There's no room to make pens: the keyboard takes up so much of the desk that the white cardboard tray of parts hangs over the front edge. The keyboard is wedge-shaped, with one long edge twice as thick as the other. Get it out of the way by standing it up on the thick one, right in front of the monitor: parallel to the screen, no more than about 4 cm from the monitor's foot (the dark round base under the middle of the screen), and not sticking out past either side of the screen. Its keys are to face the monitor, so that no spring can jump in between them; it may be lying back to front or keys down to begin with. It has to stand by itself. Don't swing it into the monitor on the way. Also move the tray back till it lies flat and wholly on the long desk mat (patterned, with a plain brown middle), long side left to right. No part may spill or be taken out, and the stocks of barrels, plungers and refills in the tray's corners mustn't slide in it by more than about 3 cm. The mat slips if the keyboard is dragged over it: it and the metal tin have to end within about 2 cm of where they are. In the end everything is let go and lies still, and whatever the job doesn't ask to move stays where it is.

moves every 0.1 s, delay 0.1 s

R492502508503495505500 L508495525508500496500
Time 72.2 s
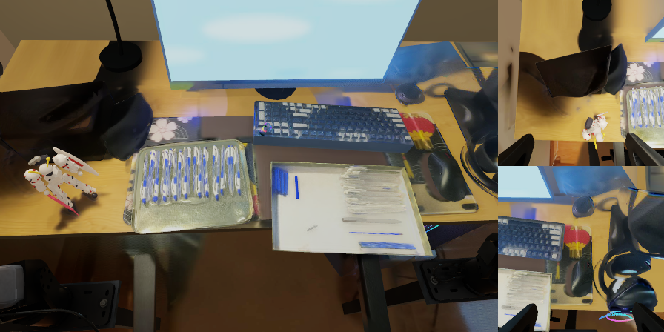C559 R622579343498590544600498508092 L400573330494587549600503507092

R484503516505489511500 L516490550516500492500
R480509522506486515500 L531492567519503488500
R480512525506486517500 L543496574520506485500
R482515525505487517500 L555500571518508483500
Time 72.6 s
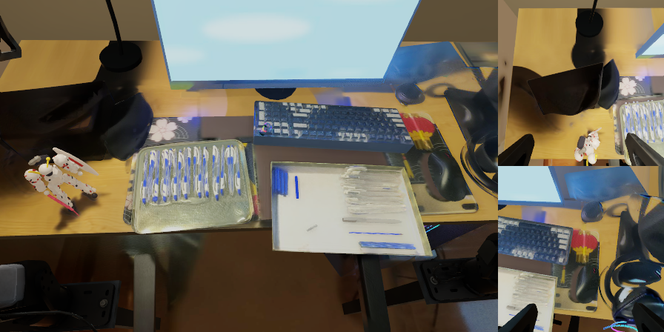C559 R619582347487588546599506516092 L407574344501581558600496504092

R483515525506488518500 L563501568516510482500
R485514524507489518500 L569502562514511481500
R486514523507490517500 L572504557512511481500
R487513523508491517500 L576507548510511481500
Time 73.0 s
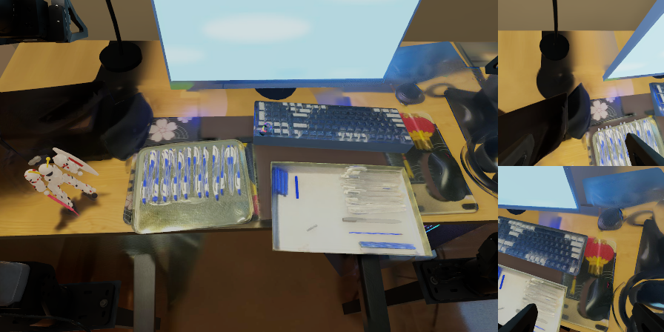C559 R616588353471584546595520524092 L427579361519575564598483491092

R487513523508491517500 L578507543509512481500
R488514522509492516500 L581508536508512481500
R488513522509492516500 L582509532507512481500
R488513521510493516500 L583511526506512481500
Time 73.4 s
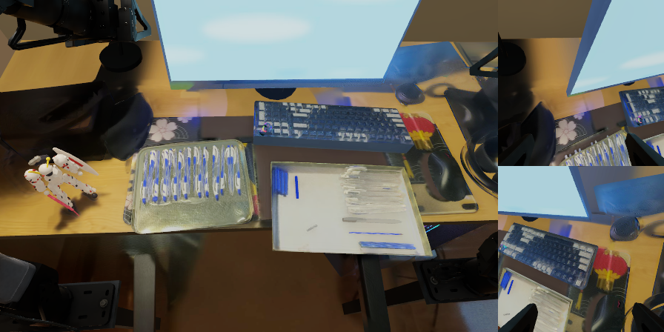C559 R614595359458577548590531529092 L451586371537569562593470479092

R489512521510493515500 L584512522505512481500
R488513521510494515500 L584514516504512482500
R488513522511494514500 L584515512504512482500
R487515522511495514500 L583518508503512483500
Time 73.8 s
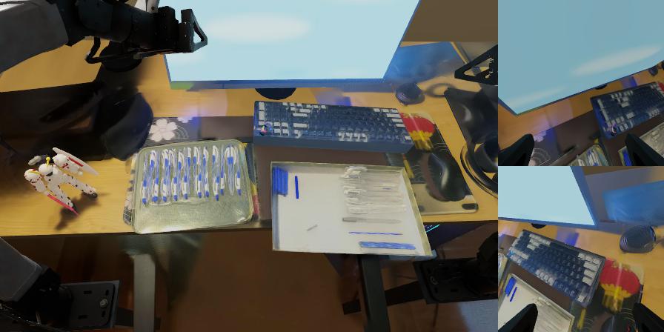C559 R612602364448569550585539535092 L476595375552563557585458468092

R487516522511497514500 L582520505503512483500
R484520522510498513500 L577526503502511485500
R481523521510498512500 L574531500502511486500
R478528516507497510500 L561537500502509489500
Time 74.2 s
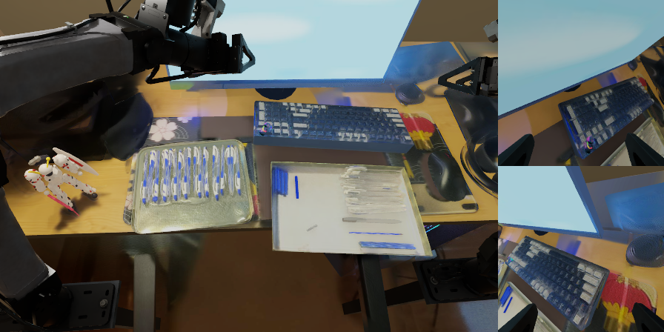C559 R610611369443561554582543538092 L500608375564558550577450460092

R475531511505497508500 L550541500501508492500
R478534501501496507500 L531542498500506495500
R481536492497497506500 L518541497498504498500
R487525489495497506500 L508529494497503499500
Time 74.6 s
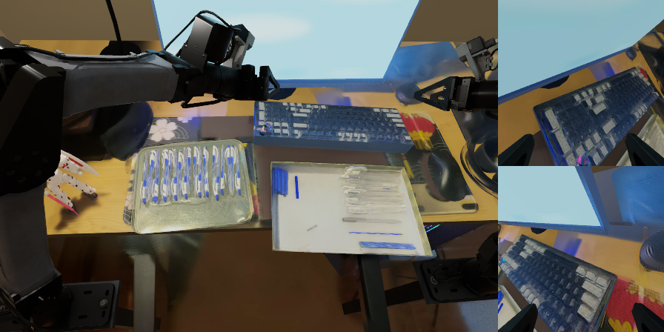C559 R604625368439560552579547539092 L510624373567559544574448458092

R488514488494497506500 L506517494497503499500
R491503493496497505500 L506505496499503498500
R492501494497497505500 L507501497499503497500
R492501494497497505500 L507501497499503497500
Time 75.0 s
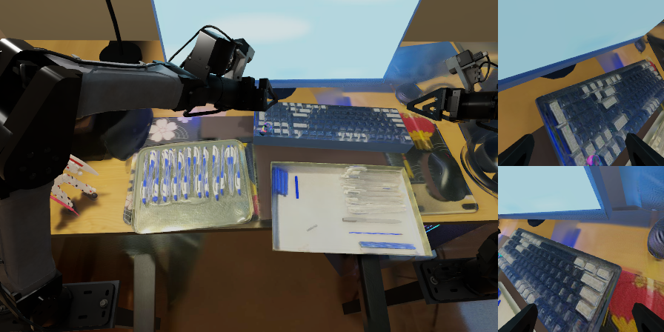C559 R603628367438561550579549538092 L509628372566561543575448459092

R492501494497498505500 L507501497499503497500
R492501494497498505500 L507501497499503497500
R492500494497498505500 L507501497499503497500
R492500494497497505500 L506502498500502498500
R492500494497497505500 L505501499
R492500494497497505500 L504500499
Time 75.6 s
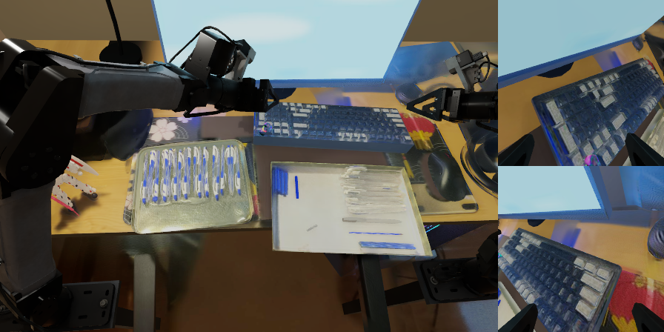C559 R603628367438561550579549538092 L510629372568561541574447458092

R492500494497498505500 L503499499
R492500494497498505500 L502499500
R493501494497498505500
R493501494497498504500
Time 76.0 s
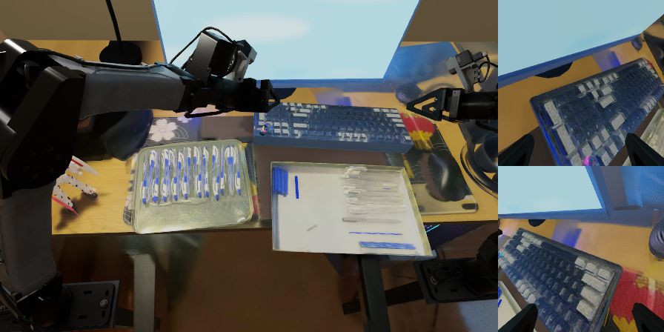C559 R603628367438560550578549538092 L511628372568560542573447457092

R493501494497498504500
R493501494497498504500
R494501494497498504500
R494501494497498504500
R494501495497498504500
R494501495497498504500
R494501495497498504500
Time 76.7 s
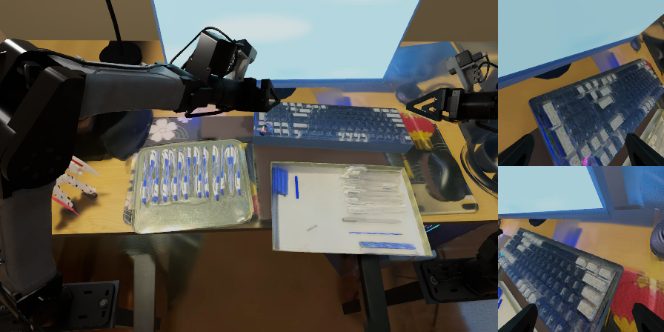C559 R603628367438560550578550538092 L511628372568560542573447457092

R494500495498498504500
R494500495498498504500
R494500495498498504500
R494500495498498504500
R494500495498498504500
R495500496498499503500
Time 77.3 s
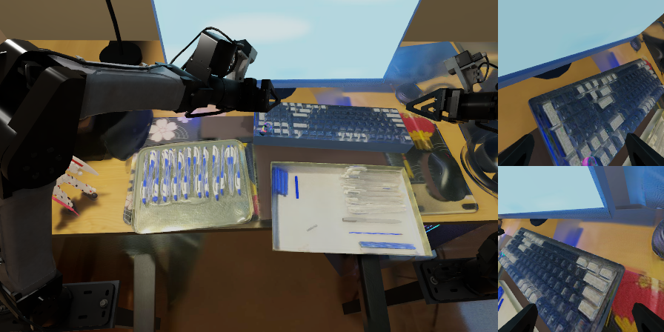C559 R602628366436559549577551538092 L511628372568560542573447457092

R496501496498499502500
R497501497
R498501498
R499502498
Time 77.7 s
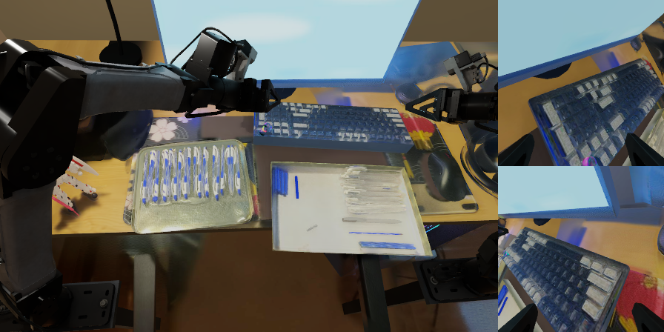C559 R601628366435559548576552539092 L511628372568560542573447457092

R499501498
R499501498
R499501498
R499501499
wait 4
R499507505504500499500 L502504502503500497500
R499513511509500498500 L503508505506500495500
R499522509508501499500 L502519504504500496500
R501524508506501499500 L501524503502500498500
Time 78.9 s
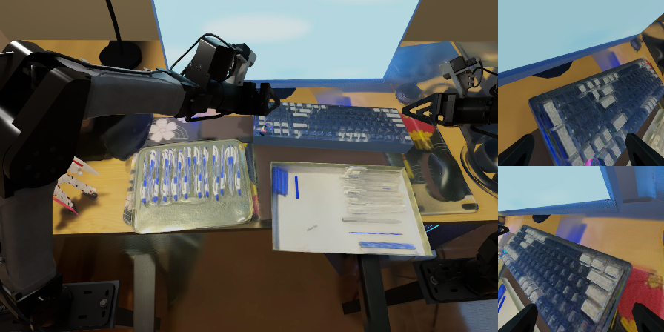C559 R600632365435559548576552539092 L511632371569558542572446456092

R501519508504502499500 L500523501500499500500
R501516508502503499500 L500521499498498501500
R496511506501504499500 L503516498497498502500
R493509504499504499500 L506515497496498503500
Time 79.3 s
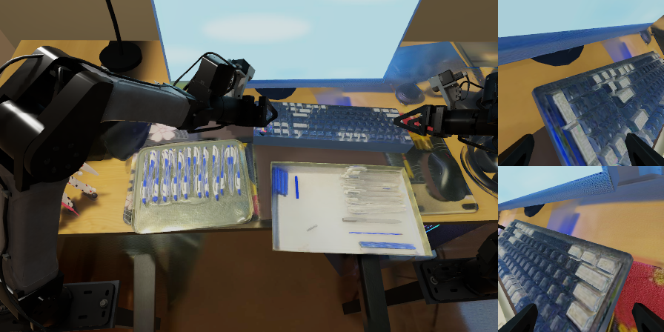C559 R598640364434559547575555537092 L511640371569559542572445457092

R490504502500503498500 L510514496496499503500
R490502501500501498500 L513512495496500503500
R491501498500499499500 L514508494497502502500
R489499495500497501500 L513504493497503500500
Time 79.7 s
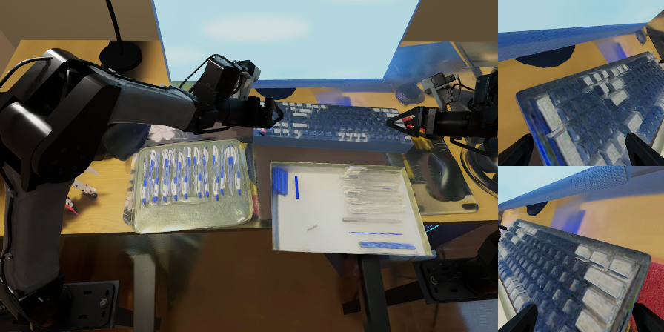C559 R595640364433558546574556537092 L514640370570558541571445456092

R483495491500494505500 L520497489499507497500
R477491488500492508500 L528490486500510494500
R469485484501488513500 L538479481502515489500
R462478480502484518500 L547468476504520485500
R456469478504481522500 L555452472508524480500
R450459475506477526500 L563436469512528476500
R449449476509476527500 L565418471517528474500
R449438478512474527500 L567400474522529471500
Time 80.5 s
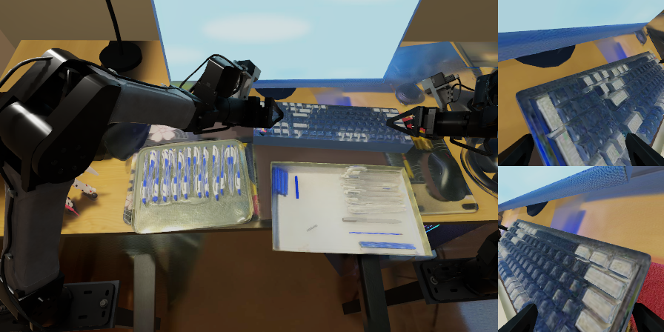C559 R595640364433558546574556537092 L514640370570558541571445456092

R449430474510474528500 L566392472521528472500
R449422471509475528500 L565385470520528472500
R449416470509475528500 L565378467520528472500
R449412471511475528500 L564371464520527472500
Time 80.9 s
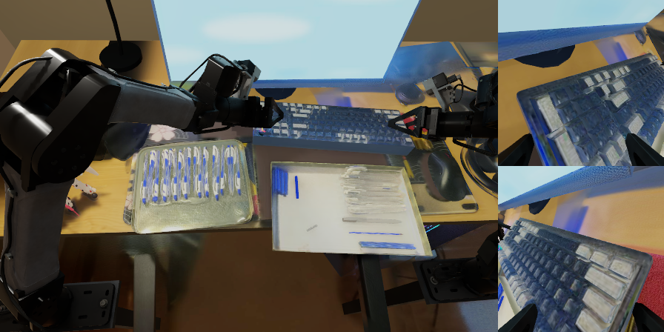C559 R595637361432559544573558535092 L514640370570558540571445456093

R450412471512475528500 L563364460521527471500
R451412470513475528500 L562356456521527470500
R453413468514476528500 L563349451523527469500
R455413467515476527500 L564344447524527468500
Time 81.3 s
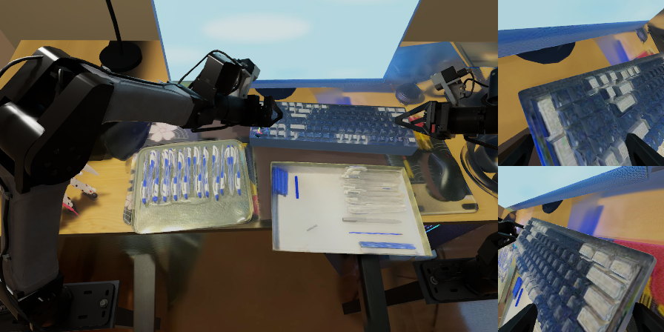C559 R593629356430558541571561535092 L513637369569561539572445458093

R457412469516477527500 L565339445526528467500
R458412472517477526500 L566340444526529467500
R459410476519477526500 L567339442527530466500
R460407478521477526500 L568339440528531465500
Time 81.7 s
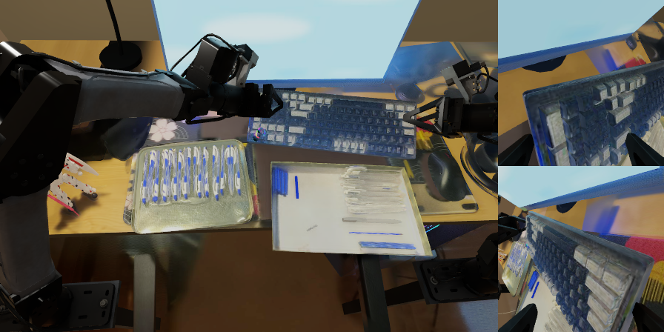C559 R592620352428556541569562537092 L512625367569558542572445458093

R460406481521477525500 L569339441528532465500
R460406482521476525500 L569338442528533465500
R460408482520476525500 L569339442527533466500
R461411481518476525500 L569336444527533466500
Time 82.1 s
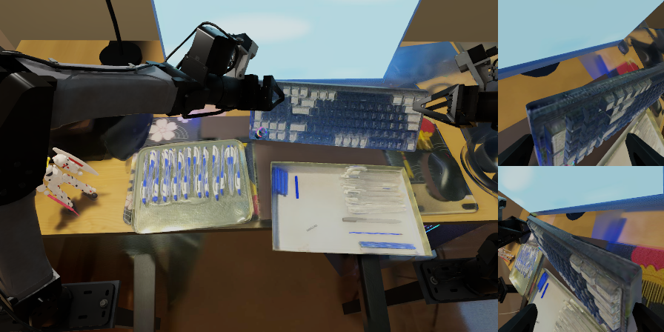C559 R592610353427553543568560541092 L512620366569558543572445457093

R461413477517476524500 L568330446527532466500
R460414475517476524500 L567325447528531465500
R461414474519475523500 L566317452531527463500
R462414473521473523500 L564312456534522461500
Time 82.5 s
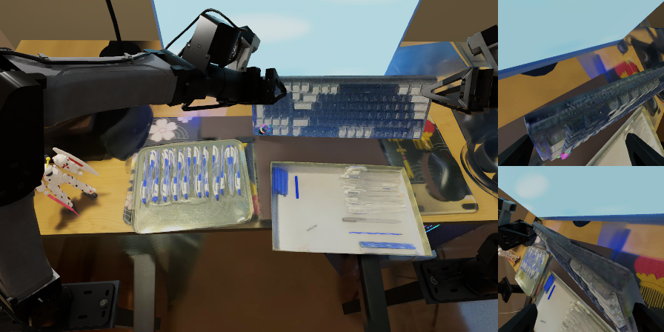C559 R592602353426552544568559543092 L512615366568560542573445460093

R468420475525472522500 L564311457537515460500
R474428478529472521500 L564312456539508458500
R480440480526474522500 L567317449539506457500
R483448482522475524500 L568322445538505455500
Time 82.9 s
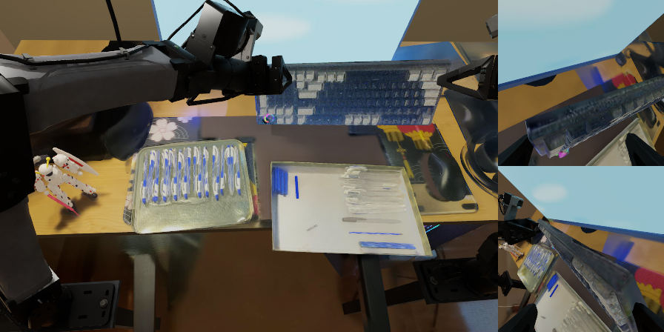C559 R595594353424547544564552556092 L515607366562556554578449464093

R484451486519478525500 L568330440536508455500
R484451488516481525500 L568338436534511455500
R480450488515484526500 L568342434534518455500
R476448489514485526500 L568343434533523455500
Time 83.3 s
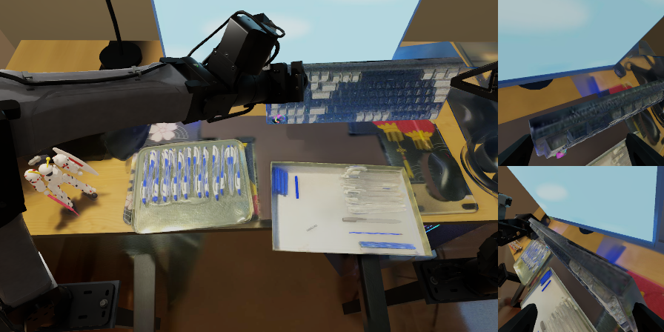C559 R602596356422545543562548562092 L521604359555551565582453467093

R471454489513486526500 L563346440532526454500
R468461489511487525500 L560348446531528453500
R465470488511487525500 L556354451531527452500
R465480487511486525500 L556359453531527452500
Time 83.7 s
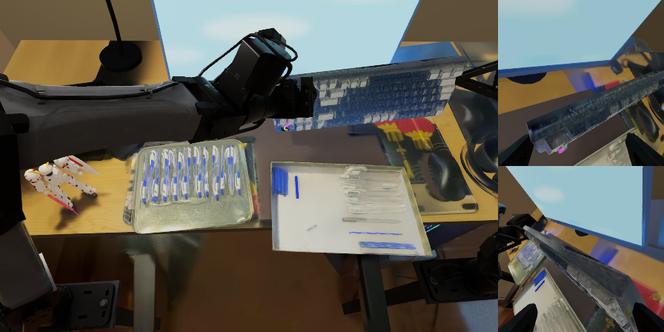C559 R604598358422543545562545564092 L524606355557549566581453465093

R464486484508486525500 L556366453531527453500
R465486485508486524500 L557368455530527454500
R465486485506487524500 L558374457528527456500
R465486485504487524500 L559381459526527458500
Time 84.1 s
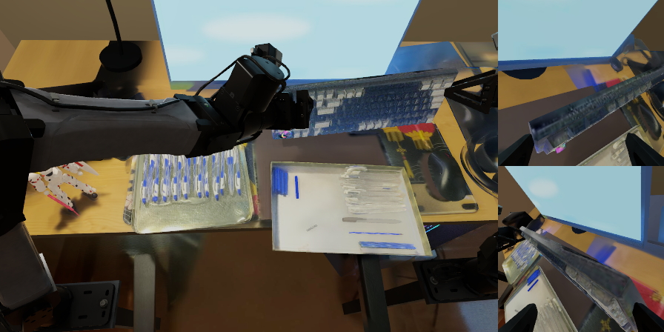C559 R604606358422543545562545564092 L523612353559547566580452464093

R464487484500488523500 L559394462522527462500
R463488484497488523500 L559409464518528467500
R464490483494490520500 L555426467513526472500
R465492483491491517500 L552440470509524477500
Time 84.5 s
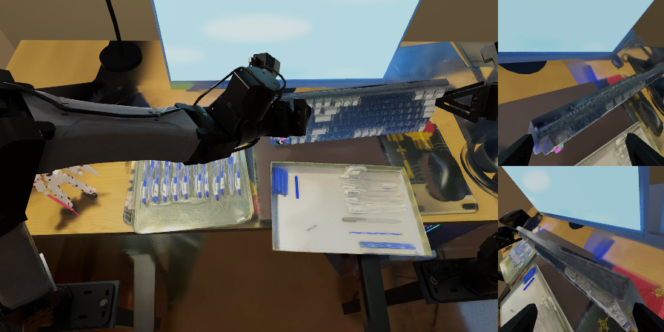C559 R604613358421543544561549562092 L523617352560549564579451463093

R469495484491492512500 L543452474505520481500
R473498485492493508500 L535468478502516487500
R478497489495494505500 L525477483501511492500
R483495494499495503500 L515486489500506496500
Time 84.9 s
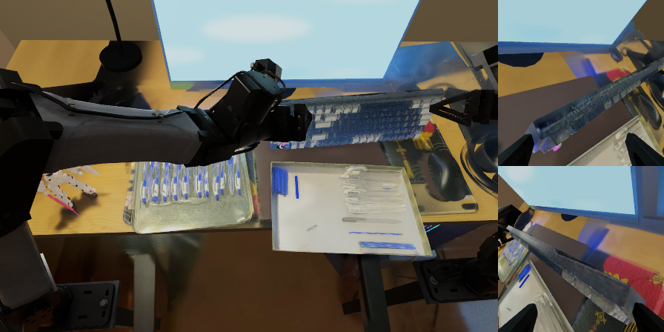C559 R605618357425551542566550556092 L524618350562549561578450462093

R487494493501494501500 L508492491499503500500
R490494493503494499500 L501497494498501504500
R498491491502493500500 L492495492498501503500
R506488490501492501500 L483491491499502503500
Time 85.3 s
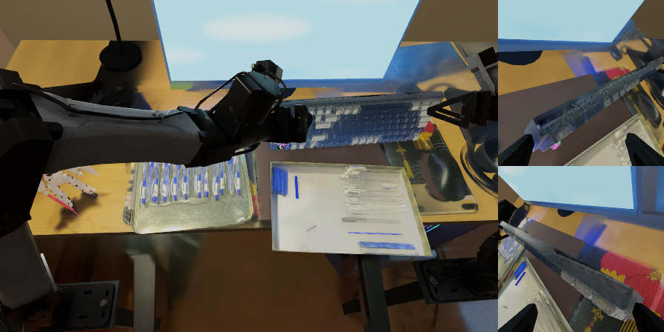C559 R605619357426553541566548558092 L524619349562551560578451461093

R514487495501494502500 L475486495500500501500
R519486500501497502500 L470480497502498500500
R520489501503500501500 L474472500504497498500
R517491500504500500500 L476472502505495498500
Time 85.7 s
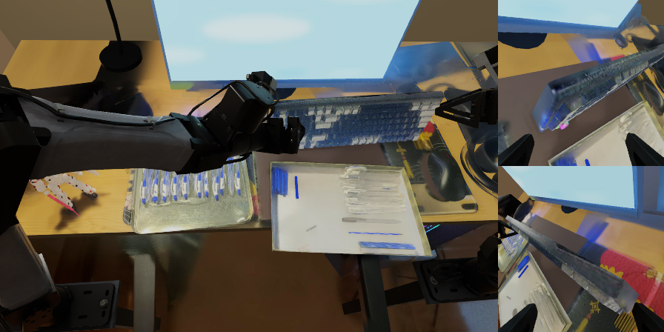C559 R609617357424552538564549560092 L519622345561555557579451462093

R512494496503501500500 L484477498504497498500
R510495495502502500500 L489481494504498499500
R507495497 L492480497504498499500
R504495497 L494477500504498498500
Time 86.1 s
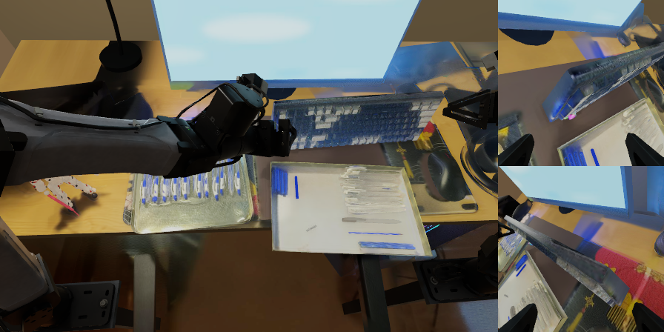C559 R612617356425552540565548560092 L516623343560556557580452463093

R502494497 L496474502505498497500
R502495497 L495474503505498497500
R502495497 L495474503505498497500
R502495497 L496474503505498497500
R502495497 L496474503505498497500
R502495497 L496474503505498497500
R501495497 L496474503505498497500
R500495497 L496474503505498497500
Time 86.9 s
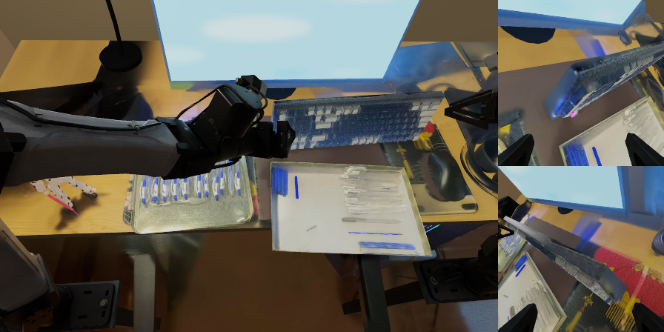C559 R613617356425552540565548559092 L515622343560556557579452463092

R500495498 L496477503504498498500
R500496498 L496486503503498499500
R500496499 L496497503
R500496499 L496502503501498502500
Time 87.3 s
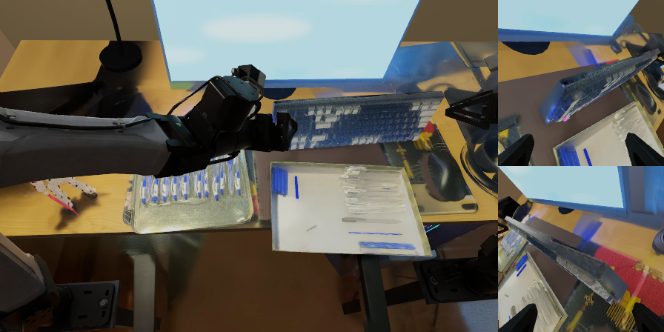C559 R613617356424552540565548559092 L515616343563552558577450461092

R500496499 L496502503501498502500
R500496499 L497502503501498502500
R500496499 L497502503501498502500
R500496499 L496502503501498502500
R500496499 L496502503501498502500
R500497499 L497502503501498502500
L496502503501498502500
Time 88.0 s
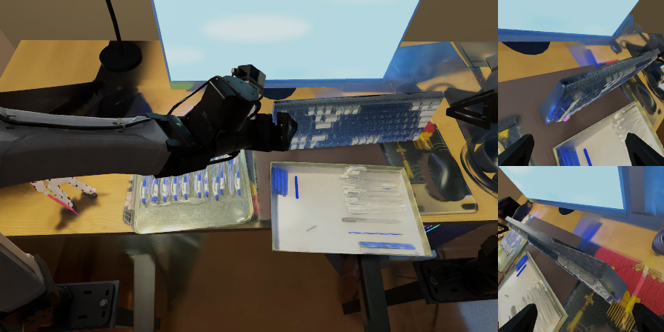C559 R613616355425552541565547560092 L515616343562552559578450461092

L497502503
L497502503
L496502503501498502500
R504497497480512502485 L491504499499496505460
R508494494460523503485 L485507495498495507460
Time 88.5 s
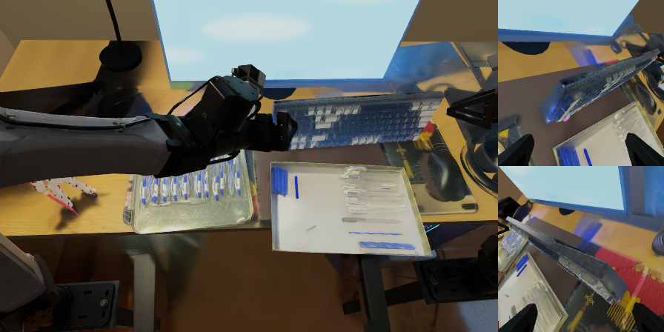C559 R612616355425552541565549558086 L515616343562552559578450462073

R510488496451531502492 L483505491497495507460
R510483500450533500500 L483502488497496507479
R507484501452534499500 L483501487496496506489
R504488501452535498500 L483502487496496506500
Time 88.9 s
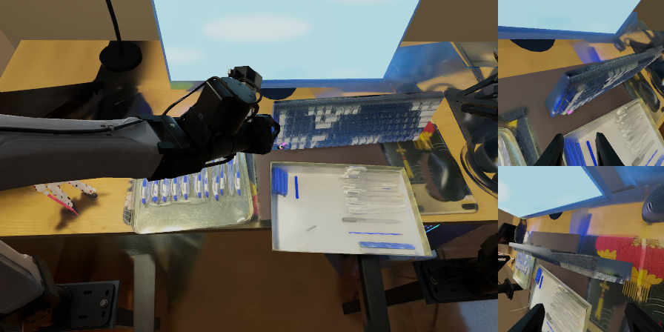C559 R614609356432564536572569513078 L512614340560554559580453463033

R502492502453536497500 L482505487495495507500
R501496504454537496500 L482507487495495508500
R498501504455538494500 L482509487495495508500
R497505505456539493500 L481510488494495509500
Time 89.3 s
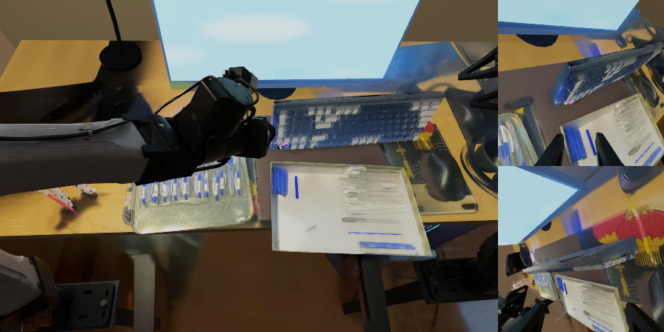C559 R612602358441576528568565466078 L509613335557558558582454465033

R495507505458541491500 L479511488494494510500
R494507505460542489500 L478511488493493510500
R491509506462544486500 L476509487493493511500
R489511506464545484500 L475508488492492512500
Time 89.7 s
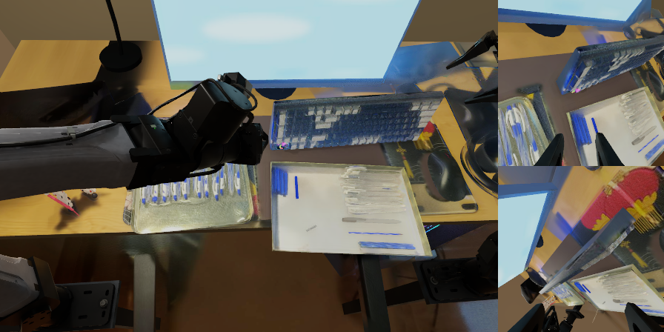C559 R605601361451586516551543426078 L505614331552564557585458470033

R485514507467547481500 L469510486491491516500
R483516508470548478500 L465511484490490518500
R473522510476547475500 L457509481488488522500
R466526512481544473500 L448509478487487526500
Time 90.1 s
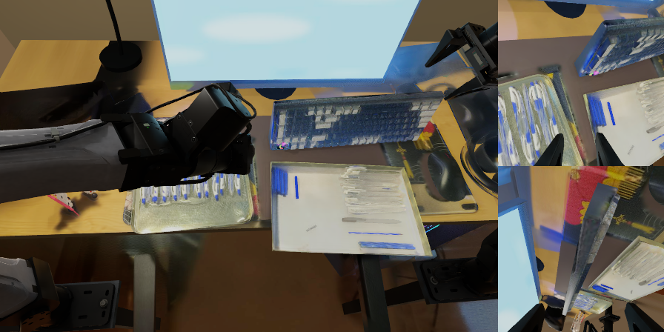C559 R594602363466594505523513403078 L497617326539576552592468478033

R456535510487533472500 L442507476486486530500
R451540510492523473500 L438506474486486534500
R456544506496512475500 L444501478488487533500
R462544505498503478500 L450499482489488531500
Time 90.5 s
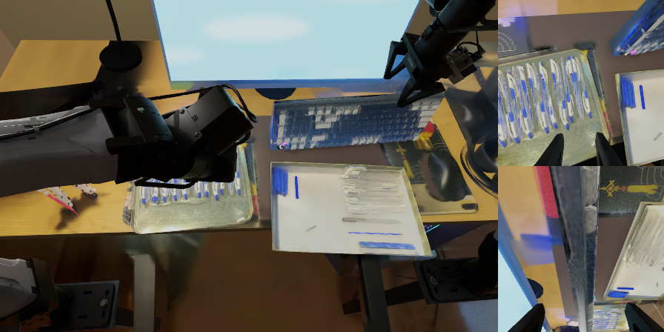C559 R574613362485599494507495400078 L486616319515588546599488491033

R473540504499499481500 L464500490492490526500
R479536506500496484500 L475501495494493521500
R490525508502497488500 L491501501498496512500
R496516510503497492500 L502500505501499504500
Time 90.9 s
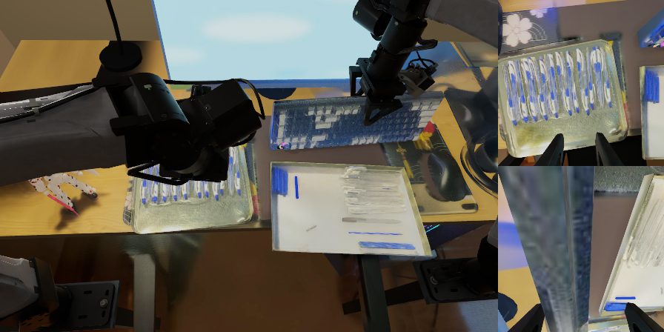C559 R564623358495599487512488402078 L482613318502591542600499497033

R503509511504499494500 L502501504501499502500
R506508511503500494500 L501501503501499502500
R506508511504500494500 L499502502
R506508511504500494500 L497502502500499504500
